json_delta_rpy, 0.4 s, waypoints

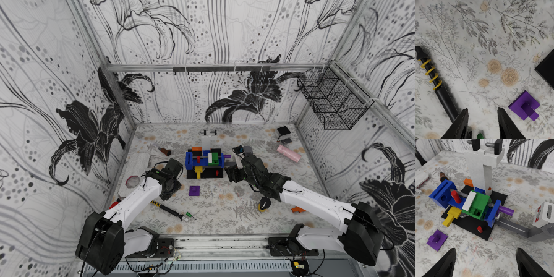R 294 -58 191, 71 42 -57, 45 -89 -10, 73. L 221 238 88, 25 8 -97, 67 -73 12, 34. Camera -129 58 895, 64 0 -77, -1 -100 -1

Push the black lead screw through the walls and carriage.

{"right": {"position": {"x": 5.6, "y": 1.0, "z": 19.5}, "rotation": {"roll": -3.2, "pitch": -4.2, "yaw": 0.4}}, "left": {"position": {"x": -53.8, "y": 22.4, "z": -2.0}, "rotation": {"roll": -5.0, "pitch": 13.0, "yaw": 16.1}, "grip": 0.36}}
